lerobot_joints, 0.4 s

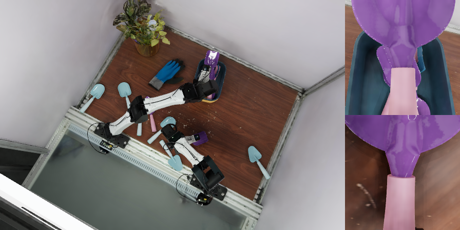R joints 66 98 58 -52 9 111, 134 -69 31, 12 -13 -99, -71 -71 1, 23. L joints -44 133 129 -47 -34 -46, 482 -36 199, 76 2 -65, 17 -97 16, 22. Camera -36 -100 1482, 20 10 -97, 46 -89 0
{"right_j1.pos": 65.6, "right_j2.pos": 98.4, "right_j3.pos": 57.7, "right_j4.pos": -51.5, "right_j5.pos": 9.1, "right_j6.pos": 110.5, "right_grip.pos": 24, "left_j1.pos": -43.8, "left_j2.pos": 132.5, "left_j3.pos": 129.4, "left_j4.pos": -47.1, "left_j5.pos": -34.1, "left_j6.pos": -45.7, "left_grip.pos": 24}

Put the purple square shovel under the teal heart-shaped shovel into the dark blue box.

{"right_j1.pos": 58.1, "right_j2.pos": 88.8, "right_j3.pos": 64.1, "right_j4.pos": -62.8, "right_j5.pos": 11.3, "right_j6.pos": 94.4, "right_grip.pos": 18, "left_j1.pos": -44.0, "left_j2.pos": 137.0, "left_j3.pos": 134.9, "left_j4.pos": -51.4, "left_j5.pos": -35.0, "left_j6.pos": -47.0, "left_grip.pos": 16}
